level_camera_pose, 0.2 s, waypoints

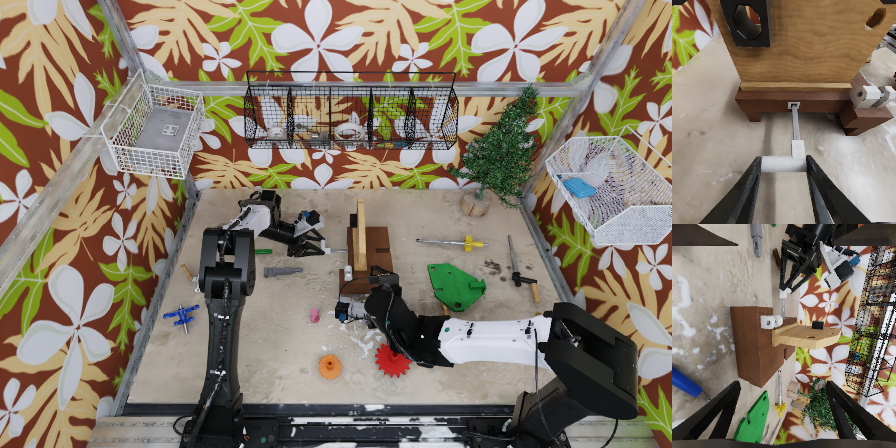R 95 740 426, -19 43 88, -2 -90 43, 91. L -44 817 604, 87 50 1, 1 -1 -100, 42. Camera 874, 0 77 64, 100 0 0
R524685357481543588498410543091 L489704401587550501501499400042

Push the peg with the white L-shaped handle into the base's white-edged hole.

R524685357481543588497410543091 L490704401587550502501501400000
